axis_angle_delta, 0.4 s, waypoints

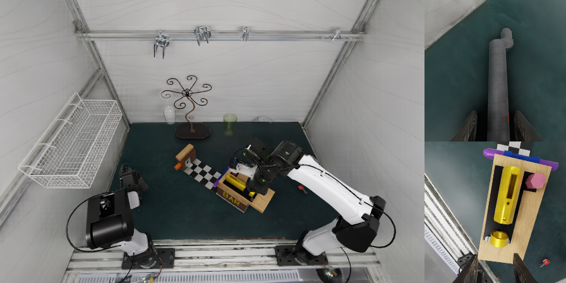R 196 -101 240, 14 14 -98, 88 -47 6, 40. L 314 435 16, 61 36 -71, 59 -80 9, 41. Camera -135 66 887, 64 -2 -76, -2 -100 1

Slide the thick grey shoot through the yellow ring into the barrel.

right position: -0.3 2.9 4.2; rotation: 0.40 -0.59 0.70 35.5; gripper: 3.9
left position: 1.8 0.9 0.0; rotation: 0.22 -0.95 0.23 2.1; gripper: 4.0
